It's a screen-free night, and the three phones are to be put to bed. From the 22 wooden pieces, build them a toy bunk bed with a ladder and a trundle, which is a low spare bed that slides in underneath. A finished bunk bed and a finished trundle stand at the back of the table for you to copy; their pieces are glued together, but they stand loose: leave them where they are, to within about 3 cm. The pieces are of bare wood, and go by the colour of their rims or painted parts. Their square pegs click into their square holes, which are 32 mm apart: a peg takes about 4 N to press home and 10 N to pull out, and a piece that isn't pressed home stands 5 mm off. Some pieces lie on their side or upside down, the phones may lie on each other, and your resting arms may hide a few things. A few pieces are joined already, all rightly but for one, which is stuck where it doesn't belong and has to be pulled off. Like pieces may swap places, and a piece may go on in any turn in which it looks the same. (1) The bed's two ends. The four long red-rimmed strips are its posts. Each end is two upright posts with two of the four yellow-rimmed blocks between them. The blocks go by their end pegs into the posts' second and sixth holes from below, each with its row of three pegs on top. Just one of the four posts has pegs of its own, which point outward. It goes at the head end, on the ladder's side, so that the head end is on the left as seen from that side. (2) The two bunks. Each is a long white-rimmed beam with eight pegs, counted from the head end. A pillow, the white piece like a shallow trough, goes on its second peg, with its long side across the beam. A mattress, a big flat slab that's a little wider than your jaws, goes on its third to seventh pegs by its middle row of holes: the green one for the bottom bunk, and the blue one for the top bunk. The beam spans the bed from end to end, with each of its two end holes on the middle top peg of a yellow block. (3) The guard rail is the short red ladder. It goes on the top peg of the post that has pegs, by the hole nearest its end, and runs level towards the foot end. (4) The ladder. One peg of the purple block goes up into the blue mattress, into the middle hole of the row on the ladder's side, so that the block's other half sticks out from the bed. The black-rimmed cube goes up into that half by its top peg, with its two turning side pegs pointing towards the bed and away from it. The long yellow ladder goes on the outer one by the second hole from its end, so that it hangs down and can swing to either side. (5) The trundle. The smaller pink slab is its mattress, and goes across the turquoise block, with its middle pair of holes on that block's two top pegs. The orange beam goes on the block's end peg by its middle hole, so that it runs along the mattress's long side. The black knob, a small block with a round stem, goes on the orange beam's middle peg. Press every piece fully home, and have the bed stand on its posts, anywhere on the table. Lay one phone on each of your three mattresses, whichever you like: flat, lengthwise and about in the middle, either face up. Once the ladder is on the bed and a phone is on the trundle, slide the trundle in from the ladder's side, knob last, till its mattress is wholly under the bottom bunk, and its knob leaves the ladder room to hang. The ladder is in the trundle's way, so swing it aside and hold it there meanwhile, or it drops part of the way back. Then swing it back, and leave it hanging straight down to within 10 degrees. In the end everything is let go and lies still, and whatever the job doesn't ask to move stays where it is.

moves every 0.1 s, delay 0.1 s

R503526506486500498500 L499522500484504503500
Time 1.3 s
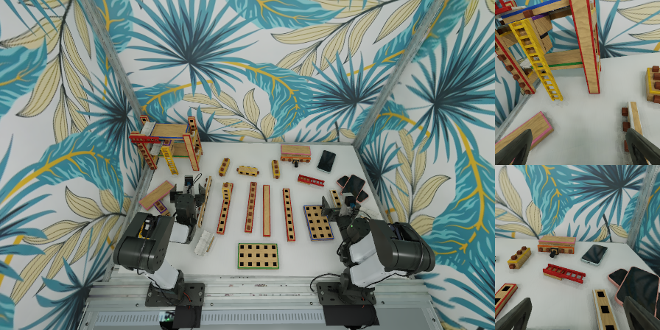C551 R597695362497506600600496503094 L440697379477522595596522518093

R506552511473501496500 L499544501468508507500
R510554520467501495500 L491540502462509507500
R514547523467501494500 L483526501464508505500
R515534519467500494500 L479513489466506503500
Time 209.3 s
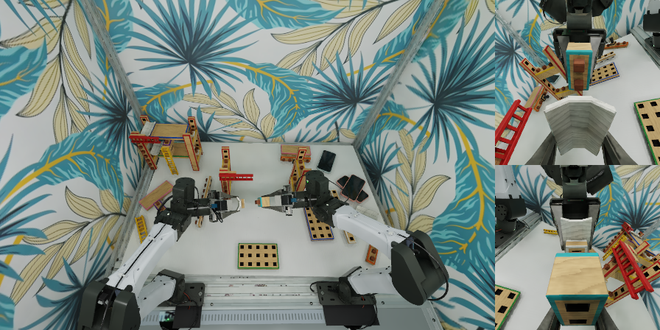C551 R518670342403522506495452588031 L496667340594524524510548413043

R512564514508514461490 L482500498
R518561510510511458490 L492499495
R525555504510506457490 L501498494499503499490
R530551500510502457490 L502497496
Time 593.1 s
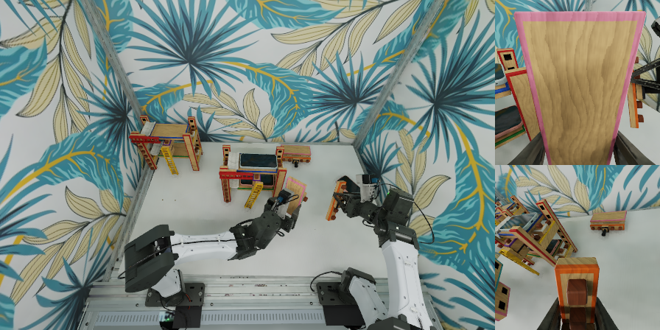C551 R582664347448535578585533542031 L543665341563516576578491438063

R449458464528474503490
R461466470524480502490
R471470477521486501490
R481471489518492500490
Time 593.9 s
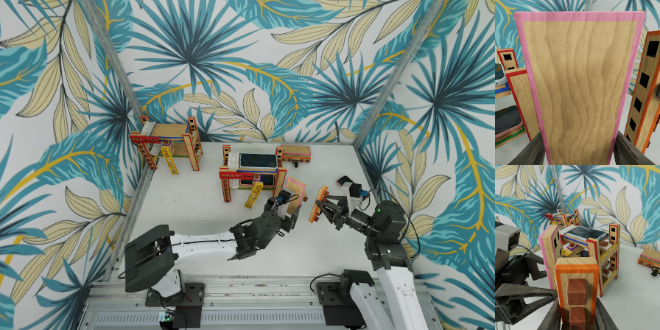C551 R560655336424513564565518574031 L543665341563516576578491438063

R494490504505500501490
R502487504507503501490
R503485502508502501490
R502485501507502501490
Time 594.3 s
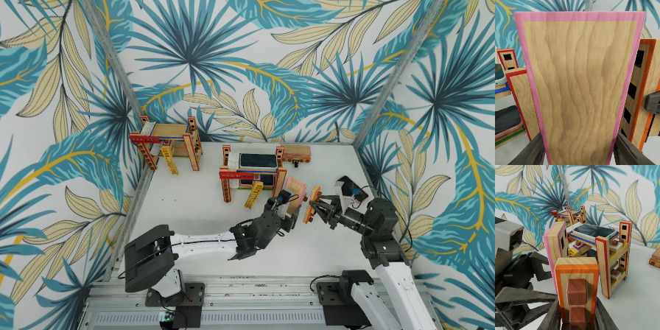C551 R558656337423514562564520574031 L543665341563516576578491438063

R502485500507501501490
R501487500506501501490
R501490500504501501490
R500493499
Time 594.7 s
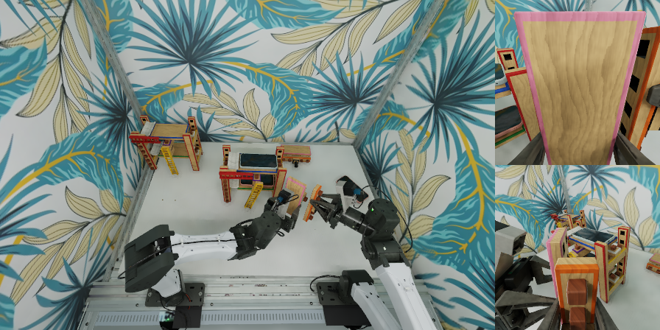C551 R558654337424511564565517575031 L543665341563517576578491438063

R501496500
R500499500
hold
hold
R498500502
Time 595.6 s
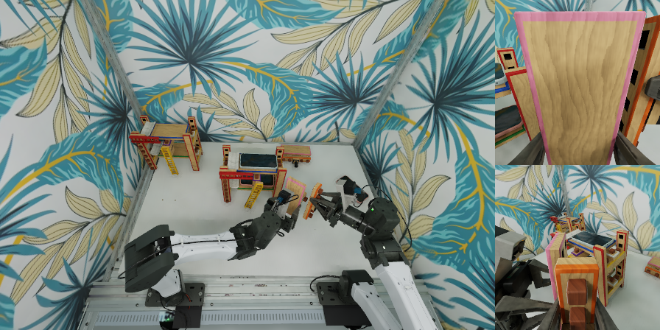C551 R558654339424510564564517575031 L543665341563517576578491438063

R498500500
hold
hold
hold
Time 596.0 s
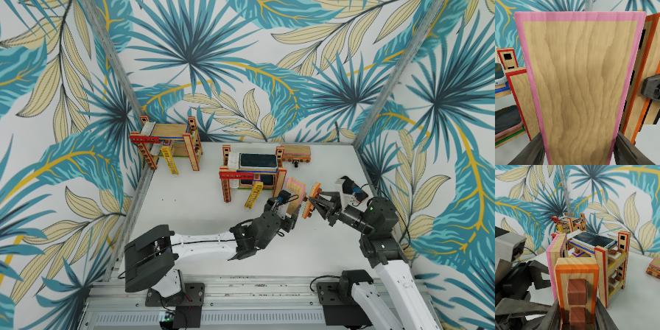C551 R557653339423509564564516575031 L543665341563517576578491438063

R499502500
R499502500
R499502500
R499502500
R499502500
R499502500
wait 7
R498500502499499500490
R496500504498498500490
R495500505497497500490
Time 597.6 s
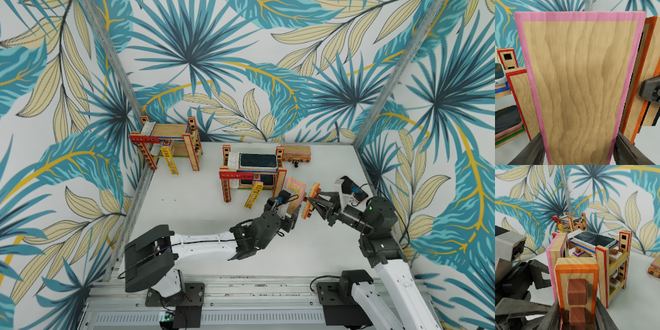C551 R557654339423511562563517576031 L543665341563517576578491438063

R494497505498497500490
R496492502
R497488499503498500490
R498486498504499500490 L502498498
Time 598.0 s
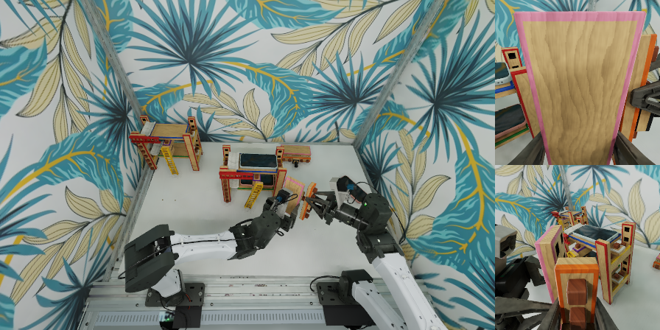C551 R556657341422514561562521575031 L542666342561517577579491439063

R498487498503499500490 L502498498
R498487499503499500490 L502498498
R499488499503499500490 L502498498
R499489499503499500490 L503500499
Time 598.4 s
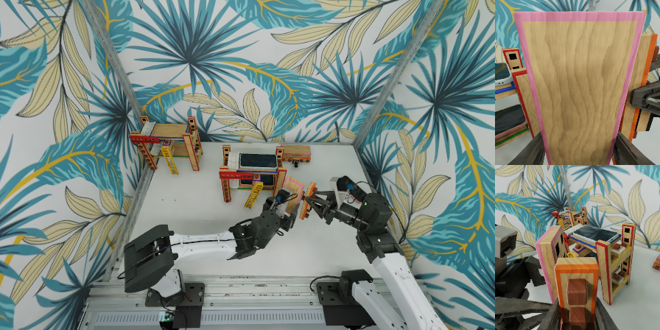C551 R555655341422513561562520576031 L542665342561516577579491439063

R499493498 L503501499
R499497499 L503501499
L502501499
L502501499
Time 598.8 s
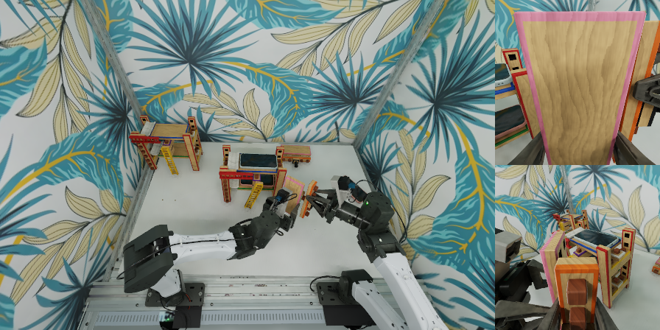C551 R555654341422512561562519576031 L542665342562516577579490439063

L502501499
L502501499
hold
hold
L499501502
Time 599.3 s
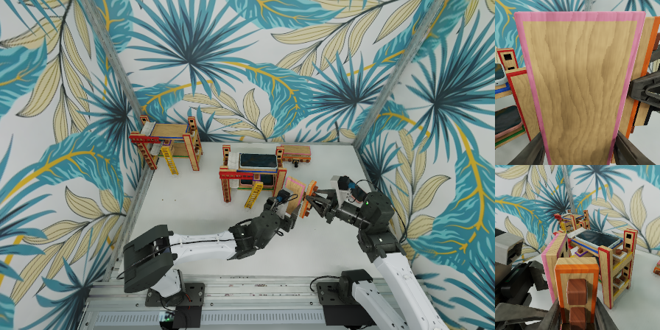C551 R555653340421512560561519577031 L543665341563516576577490438063

L499501502
R501500500502502500490 L499501502
R500499499503504500490 L499501502
R500500500503504499490 L499501502
R501502500502503500490 L499501502
R499503502 L508500490500505500490
R497504503 L516498480500511500490
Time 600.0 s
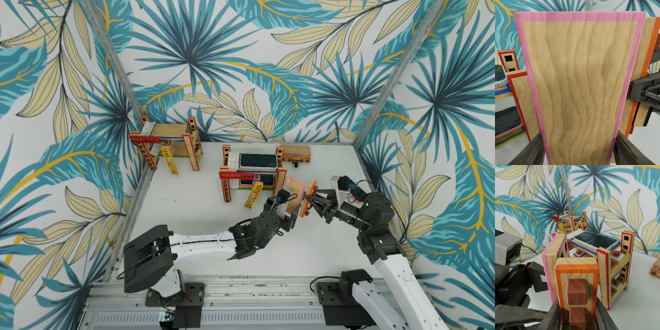C551 R555653341423512562563517576031 L543664341563516576578490438063

R497505504 L516498481500511500490
R497504503 L522496474500515499490
R497502502 L526494467500519498490
R498502502502500500490 L530493463500522498490
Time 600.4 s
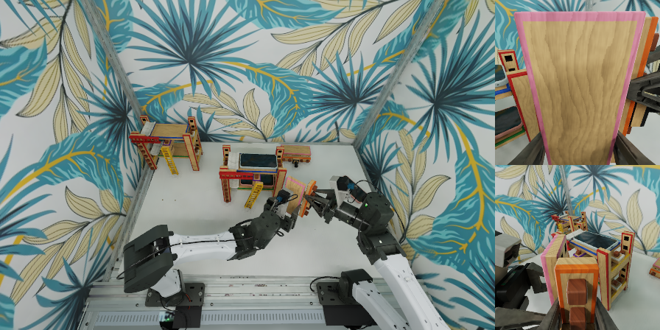C551 R554653341423512562564516575031 L543664341563515576577490438063

R498502502 L529494465500521498490
R498502502 L531493461500523497490
R498502502 L534492458500525497490
R498502502 L536491455501527497490
R498502502 L538491453501528497490
R498502502 L539490451501529496490
R498502502502499501490 L541490449501531496490
R497502503 L543489446501532496490
R497503502 L543489445501532496490
R497502502 L543489446501532496490
R497503502 L543489446501532496490
R497502502 L543489446501532496490
R497502502 L543489446501532496490
R497502502 L543489446501532496490
R497502502 L543488446501532496490
R497502502 L543489445501532496490
R497502502 L543488445501532496490
R497502502 L542489445501532496490
R497502502 L542488446501532496490
R497502502 L542489446501532496490
R497502502 L543489445501532496490
R497502502 L542489445501532496490
R497502502 L542489446501532496490
R497502502 L542489446501532496490
R500500500500500500490 L500500500500500500490
hold
L503500497
L503500496
R502501498 L502501498
R505501497 L501503500500501501490
R506502496500500501490 L500503500
R504504497 L500503500
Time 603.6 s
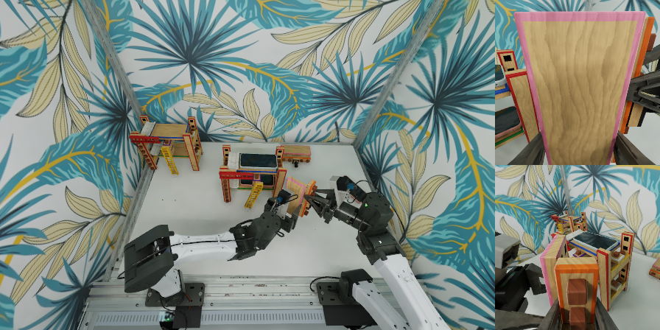C551 R554653341423511562563516576031 L543664341563515576577489437063

R503505498 L500503501
R502505498 L500504501
R502505498 L499504501
R502505499 L499503501
R502505499 L499503501
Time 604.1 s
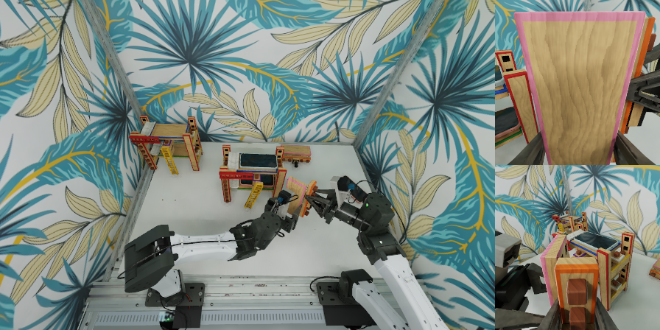C551 R555653340423511562563516576031 L544664340564515576577489437063

R502505499 L499503501
R501504499 L499502500
R500503500
R500502500 L498501500
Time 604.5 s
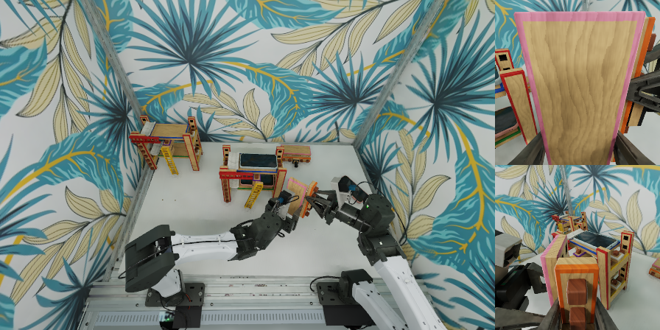C551 R555653340423511563563516576031 L544665340564516575576490436063

L498501501
hold
L498501500
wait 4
R500501500500500500523
R500501500500500500523
R500500500500500500521
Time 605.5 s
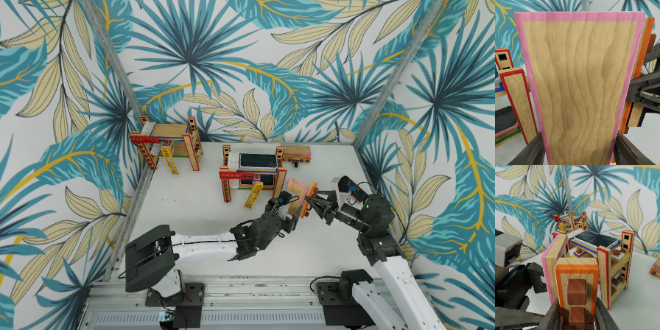C551 R555654340422511561562517576051 L544667340564517575576491436063

L501494501
L502490501
R501500502 L502490501
R501500502 L502490501
L502490501
L501490501
L502491501
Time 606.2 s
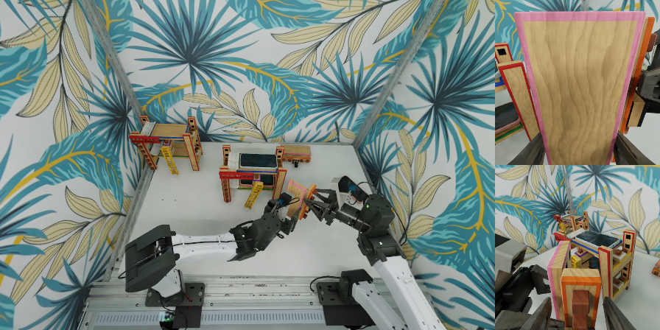C551 R555654340422511562563517576052 L543668340564518575577492436063

L502491501
L501491501
L501494501
L500497500
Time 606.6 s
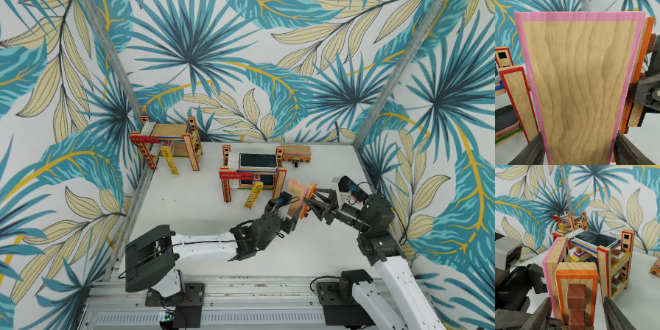C551 R555654340422511562563517576052 L544666340564516575576491436063

hold
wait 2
R507509483497495498500 L495515499499503514490
R515518467494491496500 L490531497497506528490
R531513478493500494500 L484537497497507534490
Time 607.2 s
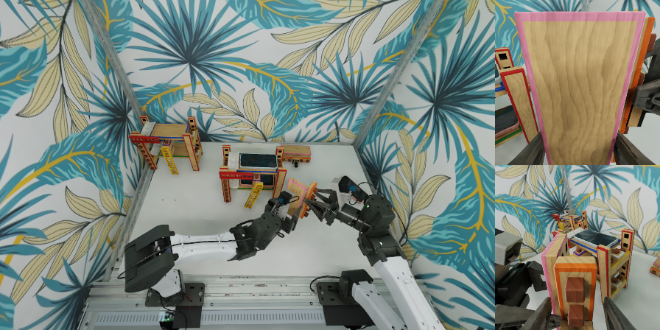C551 R559655338423513563564516575052 L543666340564520574576494435063

R538505493492507493500 L480540496496508536490
R538492517490511491500 L474546492495509538490
R538486532488512489500 L470548489494511540490
R540492543485511487511 L463545486493512542490
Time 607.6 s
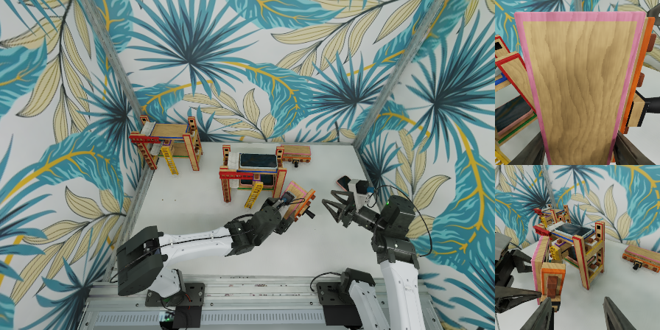C551 R573652342435523572575514564052 L538673340561540569570514430063

R546501549483513484511 L458541483492514542490
R553513551480514482517 L454538482490515542490
R555520549479513480512 L452538480489516542490
R555527544478510479515 L452540479486517542490
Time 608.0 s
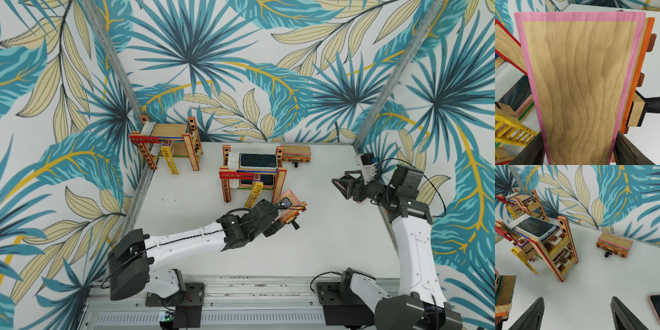C551 R589653361450546573585512551073 L528678337551562559554531421063

R555532540477507478509 L451541477484519541490
R554541535475504478513 L453540477482520540490
R554547531474502479509 L455540476480520539490
R552554524473500480508 L460542477476521538490
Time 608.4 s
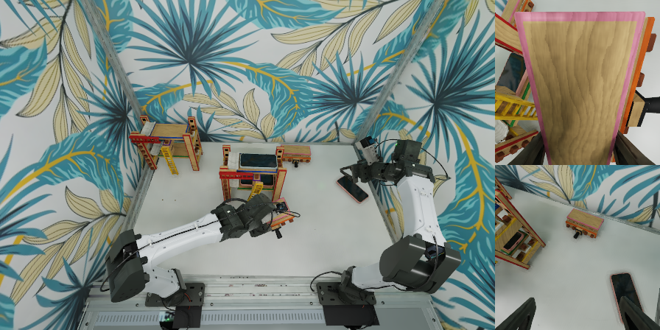C551 R607663377467570563590504544090 L518682335538580546531536412063

R551556519472498480500 L462545478474521538490
R549561513472495481500 L465544483473519534490
R548563509471493482500 L468541486473517530490
R547566507473493484500 L472537487475514525490
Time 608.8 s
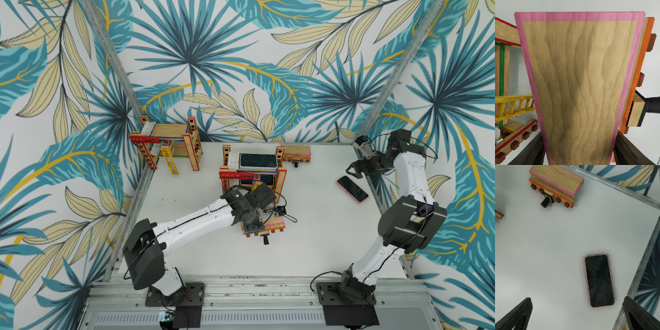C551 R623681387481589542589497546092 L513690336521594526509525404063

R546567508476492486500 L475534487477512521490
R538567508481494490500 L479533487480510517490
R531566509485496493500 L482532488483508514490
R510557498487497498500 L485534491486506512490
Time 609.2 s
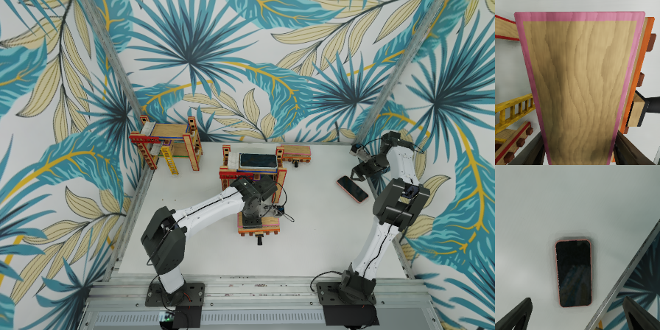C551 R637702393491597524585495552092 L511696339512598514500514401063

R494548490488498501500 L487535493488505510490
R489528489492498502500 L484540490488503511490
R491517490494499502500 L480544487487502511490
R492508495496499502500 L479538483487502511490
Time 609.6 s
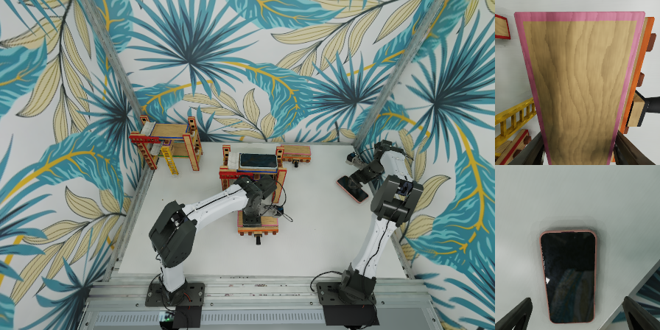C551 R638712391492598516585498553093 L512702342511599512498512401063

R492506495496499502500 L478533480487502511490
R492506494496499502500 L480525479488502511490
R492506493496499503500 L481522479489502510490
R492506493496499503500 L481522478489502510490
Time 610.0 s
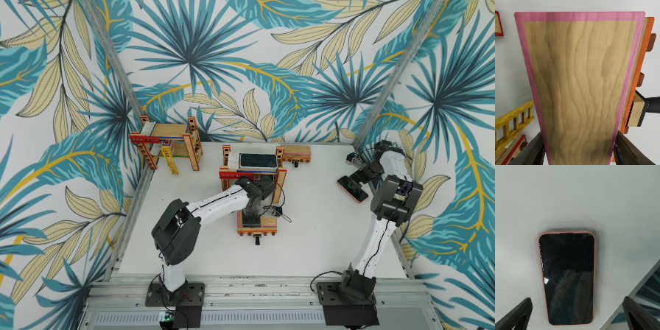C551 R638712391492598517585497553093 L511704343510599511498511401063

R493506493496500503500 L481522478488502510490
R495506494497500502500 L482519480489502510490
R496505496498500502500 L485512484492501508490
R498503498 L489505488495501505490
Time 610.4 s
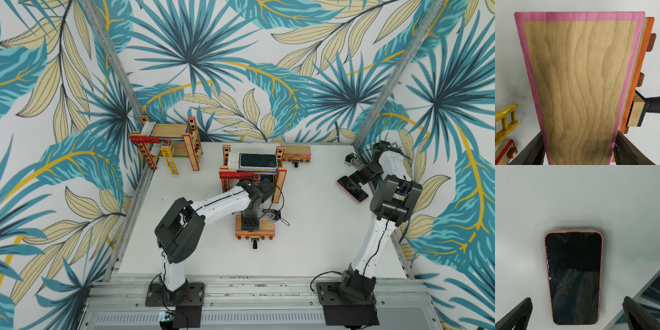C551 R636714390491599514584500554093 L508710339503600504496504400063

L493500493497500503490
L497498497
L499498499
R501500502 L501498500
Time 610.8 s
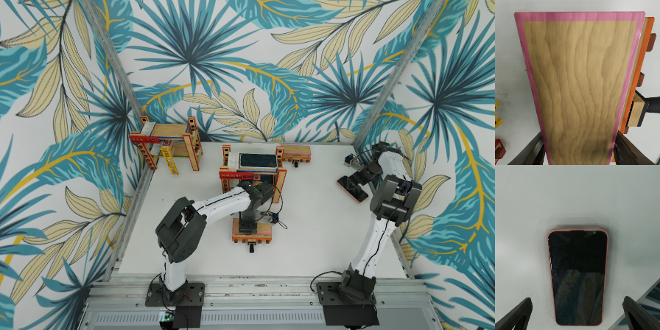C551 R636714389490599513584501554093 L506710337500600501496501400063

R501499502 L502498501
R501499502 L502498502
R501498502 L502498502
R501498502 L502498502
R501498502 L502498502
R501498502 L502498502
R501498502 L502498502
R501498502 L502498502
R501499501 L502498501
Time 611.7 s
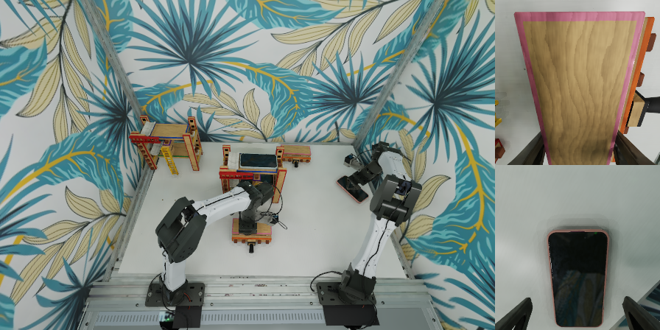C551 R636714390490598514584501554093 L506710337500600501496501400063

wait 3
L501504503501500499490
L501507504502501498490
L502510505503501497490
L499512503502501499490
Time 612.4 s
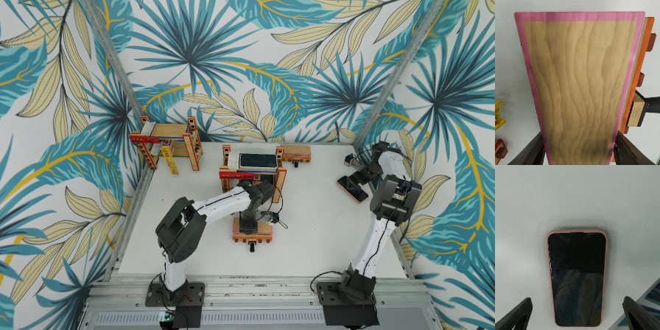C551 R636714390490598514584501554093 L507710338502600503496503400063

L496513499
L494513498499500501490
L493514497
L494512498
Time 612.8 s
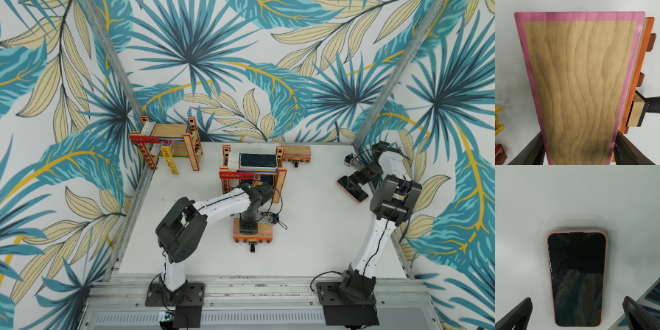C551 R636714390490598514584501554093 L507713338502600503496503400063

L495510498
L496508499
L495508499
L495508498
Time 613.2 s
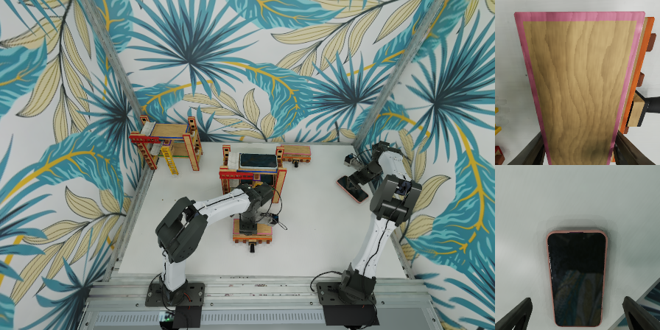C551 R636714390490598514584501554093 L507713338503600503496503400063

L495508498
L496506498
L498503500
L499502500
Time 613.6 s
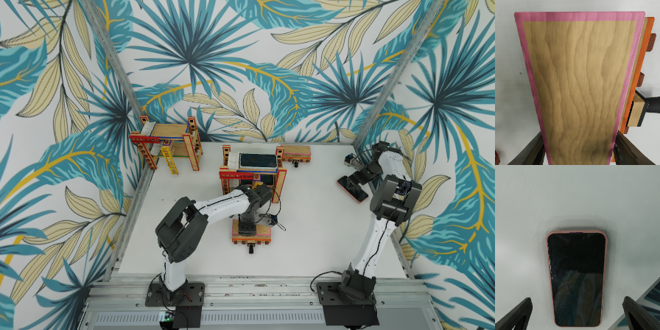C551 R636714390490598514584501554093 L506715338502600502496502400063

hold
hold
hold
hold
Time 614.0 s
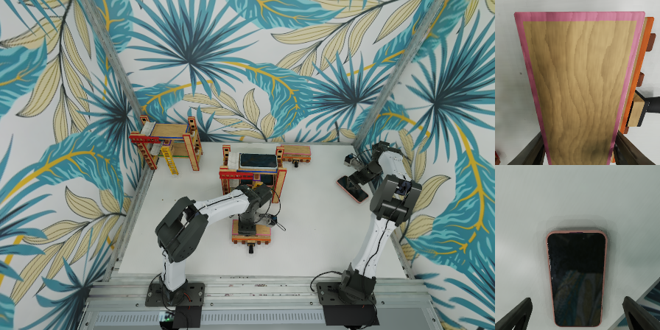C551 R636714390490598514584501554093 L506715338502600502496502400063

L500501499500500501523
L500501499500500501523
L500501500500500501521
L500501500
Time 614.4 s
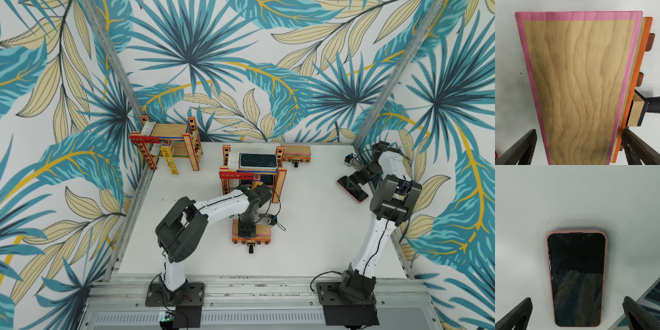C551 R636714390490598514584501554093 L506715338502600502496502400085

L500501500
L500501500
L500500500
hold
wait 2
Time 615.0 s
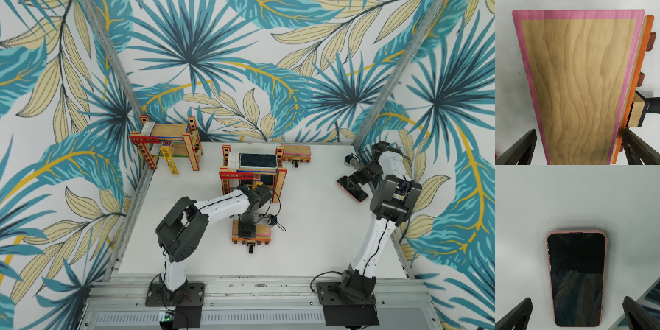C551 R636714390490598514584501554093 L505715338501600502496502400085

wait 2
R501507504501500499500
R501513508502501498500
R501513507
R500515507
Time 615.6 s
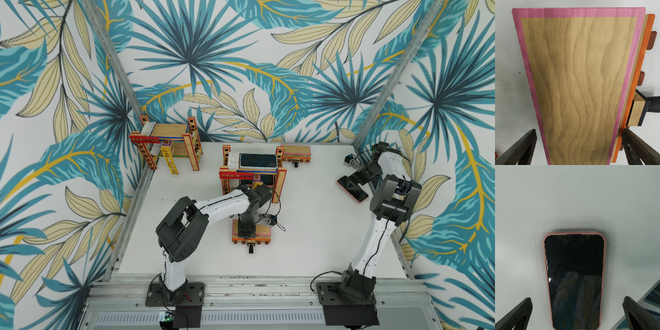C551 R636716391490598515584500554093 L505715338501600502496502400085

R499515506
R498514505
R497513503
R496511502499500499500
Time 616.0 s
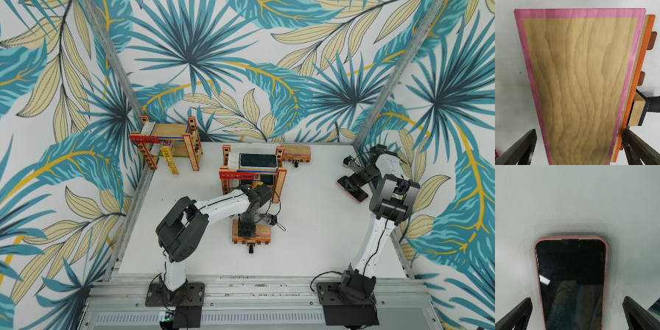C551 R636720391490598516585500553093 L505715338501600502496502400085

R496510501
R496510500498500500500
R496511499
R497509500
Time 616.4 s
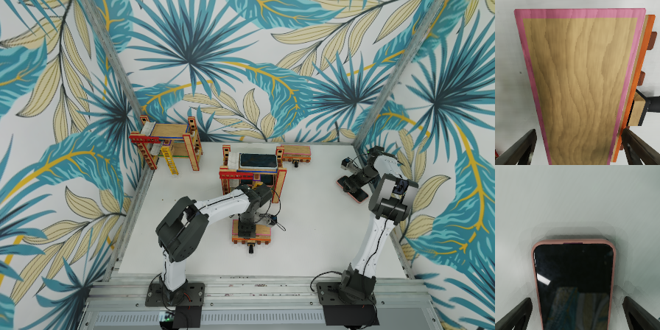C551 R635723391490598515584501554093 L505715338501600502496502400085

R497505500
R497503501
R497502501
R497501501
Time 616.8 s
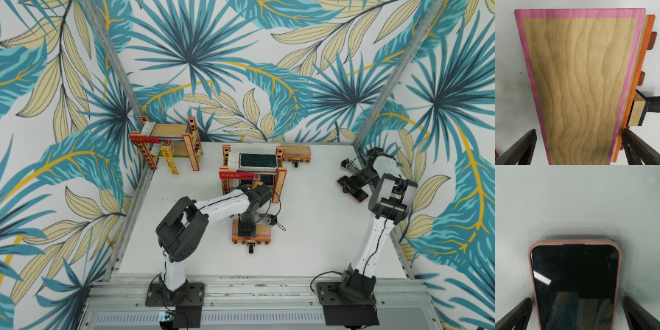C551 R635724391490598515584501554093 L505715338501600502496502400085

R498501501
R498501500
R499501500499500499460
R500501499499500499460
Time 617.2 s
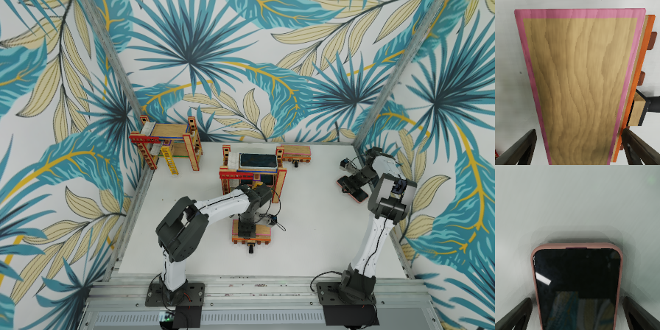C551 R634724392490598514584501554075 L505715338501600502496502400085

R501501499499500500460
R501501499499500500460
R501501499499500500460
R501501499499500500460
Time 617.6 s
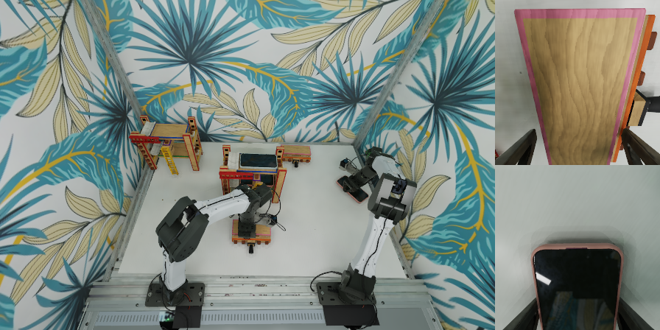C551 R634724392490598514584501554074 L505715338501600502496502400085

hold
hold
hold
hold
R500493495498500500490 L496490498498499502500
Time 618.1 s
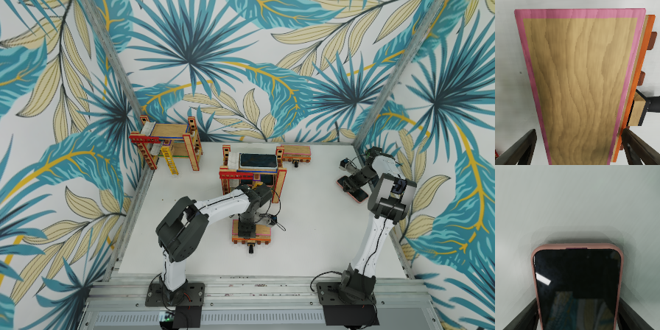C551 R634724392490599514584501554074 L505715338501600502496502400085

R499484491496500501490 L492479497497498504500
R499475492496501501490 L495473499500494503500
R499467494 L496473501503491503500
R494458501502501500490 L497479500508484503500
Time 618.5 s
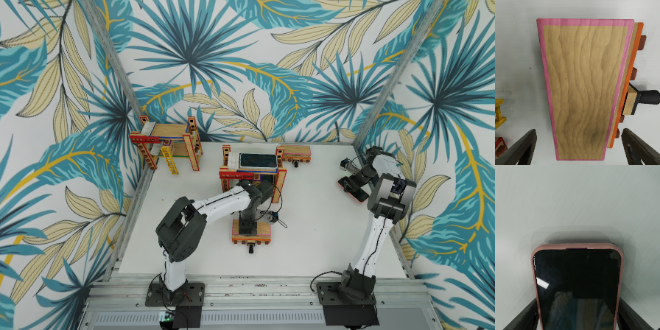C551 R634721390490599509585504553074 L505709339499600502500502400085

R490452506505501500490 L499481501512479503500
R479443509508500499490 L503485497517474501500
R470431513512498499490 L506488494521470500500
R463420514515497498490 L505494490524467498500
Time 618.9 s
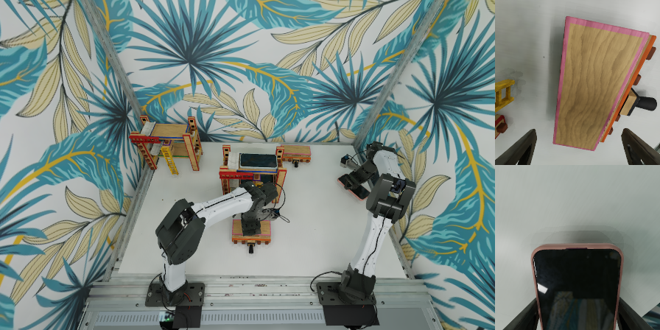C551 R630715391490599508584505553074 L507706337494599513520514403085

R460410514518497498490 L504499489525465496500
R460405511520497498490 L504501489527463492500
R460407507520498499490 L505499492529463489500
R460412501519498500490 L505497493530463484500
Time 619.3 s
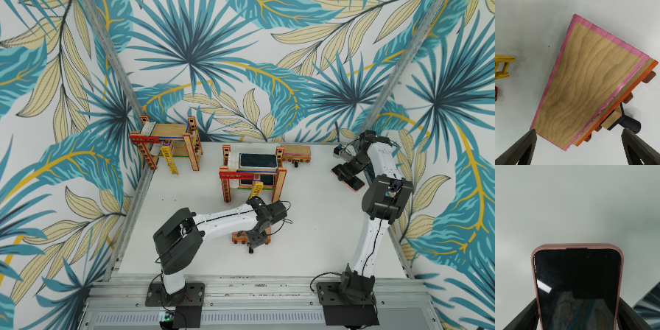C551 R618698394491598517582497558074 L508708330488594531547533418085

R459416499519497500490 L505495494530464481500
R458418495519497501490 L504494494530466477500
R456417493519496502490 L505492493530468475500
R455417489520496503490 L504491493529470472500
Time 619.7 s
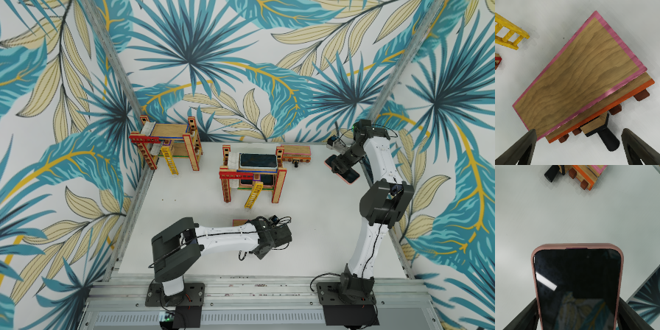C551 R605683393491597524579492561074 L509710324489586550573541445085

R455419486520495503490 L504490493528471469500
R452423480519494504490 L502489493527473466500
R451427477518493505490 L502487493526474464500
R450432474516492506490 L502486492525476462490
